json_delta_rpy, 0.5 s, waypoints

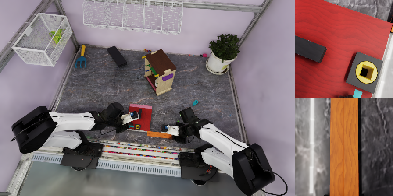R 115 -157 14, 0 49 -87, 100 -1 0, 26. L 154 75 26, 22 -60 -77, -94 -33 0, 0. Camera -160 -30 888, 50 3 -87, 10 -100 2

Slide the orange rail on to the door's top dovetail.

{"right": {"position": {"x": -1.0, "y": 11.0, "z": 0.0}, "rotation": {"roll": 0.8, "pitch": 0.3, "yaw": -0.5}, "grip": 0.26}, "left": {"position": {"x": -1.9, "y": 1.9, "z": -2.6}, "rotation": {"roll": 0.6, "pitch": 0.3, "yaw": 0.5}}}
